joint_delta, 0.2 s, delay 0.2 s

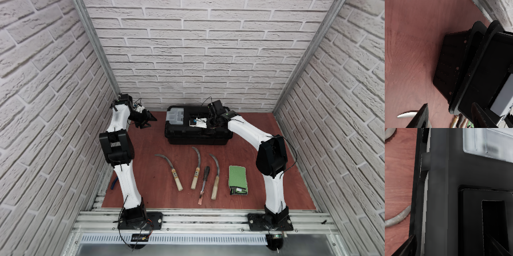R joints 30 122 108 -37 -18 -63, 460 24 172, 36 56 -74, 89 2 45, 78. L joints 13 128 120 -68 38 -15, 498 310 165, 32 -57 -76, 27 -72 64, 52. Camera -129 75 878, 64 -1 -77, 0 -100 2

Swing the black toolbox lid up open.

R440471440565375247460 L500500500500500500499
